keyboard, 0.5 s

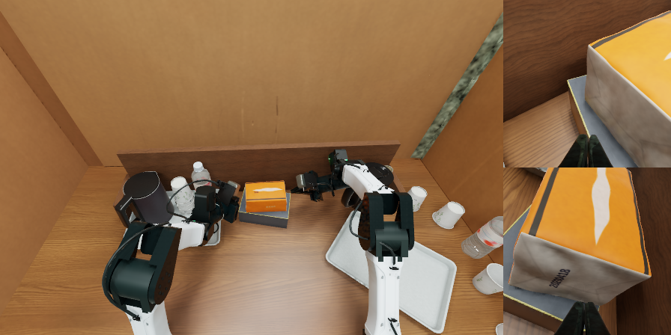R 141 698 540, -86 50 12, -11 -41 91, 0. L -69 715 517, 49 46 74, 84 -3 -54, 0. Camera 820, -1 73 69, 100 2 0

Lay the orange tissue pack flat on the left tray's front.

R> w1 L> r1
